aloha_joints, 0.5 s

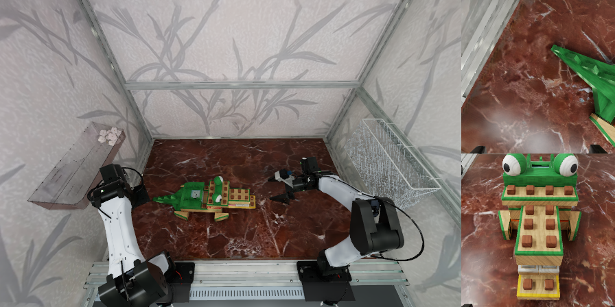R joints 6 91 54 -33 -65 -68, 290 -120 156, 5 92 -39, 100 -5 1, 88. L joints 30 64 66 -68 0 0, 214 428 207, 35 20 -91, 49 -87 -1, 65. Camera -116 56 886, 64 0 -77, -1 -100 -1
[0.522, 1.119, 1.152, -1.183, -0.001, 0.008, 0.70, 0.112, 1.580, 0.949, -0.570, -1.132, -1.180, 0.94]

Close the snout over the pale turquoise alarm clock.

done
